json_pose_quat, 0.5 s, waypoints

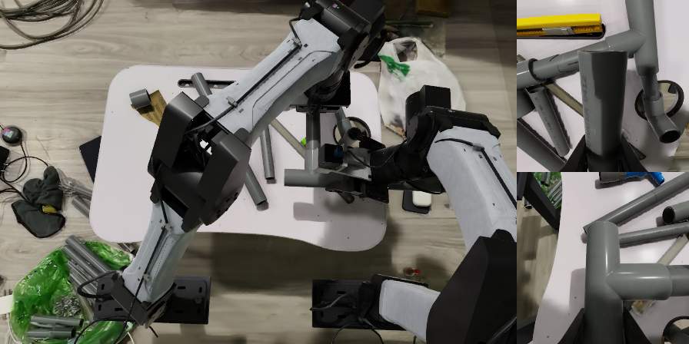R 215 -123 96, -1 65 -76, 100 -2 -4, 32. L 355 -90 94, 4 -1 -100, -1 -100 1, 26. Camera 53 -5 734, 26 2 -96, 3 -100 -2
{"right": {"position": [0.215, -0.123, 0.096], "rotation": [0.253, -0.677, -0.651, -0.233], "gripper": 0.032}, "left": {"position": [0.355, -0.090, 0.094], "rotation": [0.003, 1.000, -0.004, 0.020], "gripper": 0.026}}

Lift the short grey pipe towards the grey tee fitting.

{"right": {"position": [0.247, -0.124, 0.104], "rotation": [0.212, -0.665, -0.658, -0.282], "gripper": 0.000}, "left": {"position": [0.314, -0.084, 0.096], "rotation": [-0.018, 0.999, -0.021, -0.026], "gripper": 0.000}}
